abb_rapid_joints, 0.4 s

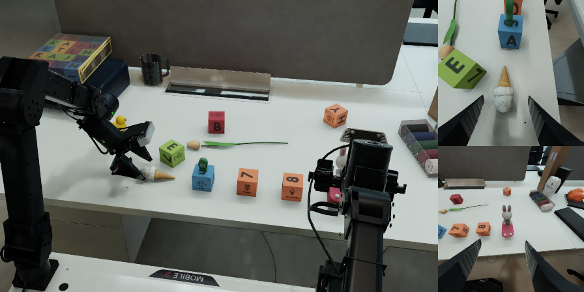R joints -7 17 32 -40 -2 0, 213 -317 196, 88 -6 -47, -7 -100 -1, 74. L joints -5 104 64 -42 40 80, 332 173 42, 4 -65 -76, -100 -8 1, 72. Camera -461 -166 762, 78 14 -61, 17 -98 0
T_ROB_R: MoveAbsJ [-6.8,17.4,32.1,-39.7,-1.5,-0.4], vmax, fine, tool0;
T_ROB_R: g_MoveTo 74.3;
T_ROB_L: MoveAbsJ [-4.9,104.4,64.2,-41.9,40.0,80.3], vmax, fine, tool0;
T_ROB_L: g_MoveTo 71.6;

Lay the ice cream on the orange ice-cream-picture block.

T_ROB_R: g_MoveTo 75.1;
T_ROB_L: MoveAbsJ [-7.7,107.7,61.6,-32.9,38.8,75.7], vmax, fine, tool0;
T_ROB_L: g_MoveTo 70.3;
